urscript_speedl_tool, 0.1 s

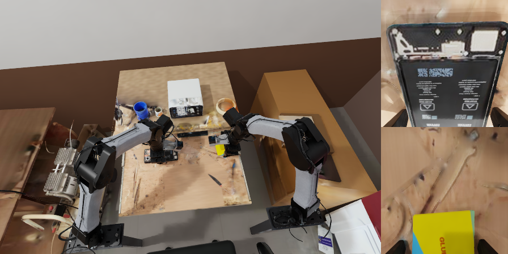R 141 883 427, -34 94 -4, -10 1 99, 75. L -168 884 400, 1 100 1, 9 1 -100, 87. Camera 898, -2 85 53, 100 3 0

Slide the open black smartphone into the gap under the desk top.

speedl(in_tool([0.028, -0.012, -0.091, 0.02, -0.04, 0.02]), a=5) # right
rq_move(32) # right
speedl(in_tool([-0.002, -0.002, -0.164, 0.00, 0.00, 0.00]), a=5) # left
rq_move(1) # left
